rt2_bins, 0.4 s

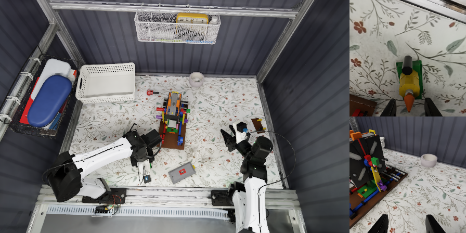R 270 -262 199, 84 48 -24, 49 -87 -1, 44. L 147 118 79, -1 -2 -100, -30 95 -2, 34. Camera -100 -15 981, 48 -1 -88, 2 -100 2

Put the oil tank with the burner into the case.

0 109 158 119 124 131 126 158 132 132 141 123 128 136 162
